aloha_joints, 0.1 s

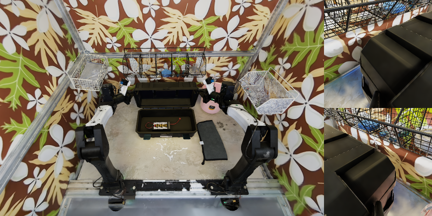R joints 1 101 77 2 -40 -14, 505 -182 268, 69 66 -29, 69 -73 -1, 0. L joints 6 103 79 0 46 15, 510 240 257, 70 -64 -31, -67 -74 4, 0. Camera -110 45 874, 62 1 -78, 0 -100 -2
[0.096, 1.800, 1.373, -0.001, 0.795, 0.257, 0.00, 0.010, 1.757, 1.341, 0.039, -0.703, -0.253, 0.00]

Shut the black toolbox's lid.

[0.058, 1.684, 1.261, -0.013, 0.918, 0.280, 0.00, 0.069, 1.663, 1.235, 0.036, -0.795, -0.255, 0.00]
